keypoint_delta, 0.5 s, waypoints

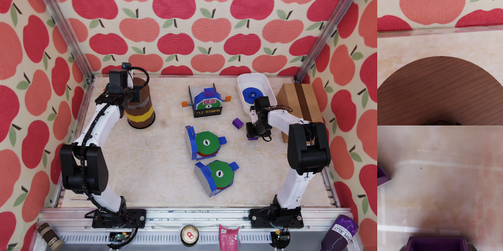R 317 944 514, -2 98 17, 100 0 8, 46. L -226 744 619, 4 63 77, 100 0 -6, 23. Camera 963, 1 86 51, 100 -1 0

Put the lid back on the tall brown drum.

R500501499545499506454499499 L500527495477502501523502498
